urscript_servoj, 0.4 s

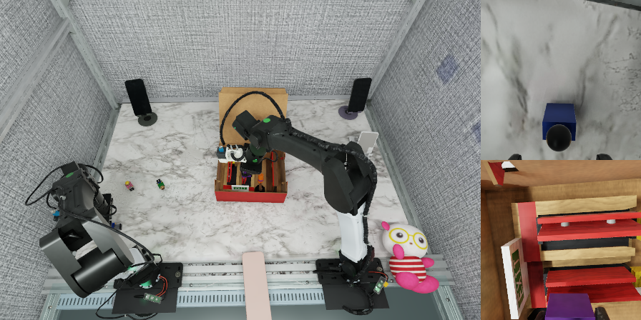R joints 41 117 98 -58 -10 -42, 316 4 90, 4 26 -96, 99 -12 1, 27. L joints 37 74 46 -58 -9 -63, 153 450 66, -3 16 -99, 98 18 -1, 46. Camera -144 30 856, 55 -1 -84, -2 -100 0
servoj([0.7082, 2.0368, 1.7036, -1.0202, -0.1823, -0.7282]) # right
rq_move(185) # right
servoj([0.6371, 1.2992, 0.8004, -1.0054, -0.1496, -1.1046]) # left
rq_move(135) # left

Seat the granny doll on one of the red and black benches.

servoj([0.7014, 2.0496, 1.7125, -0.9835, -0.2477, -0.7851]) # right
rq_move(213) # right
rq_move(132) # left
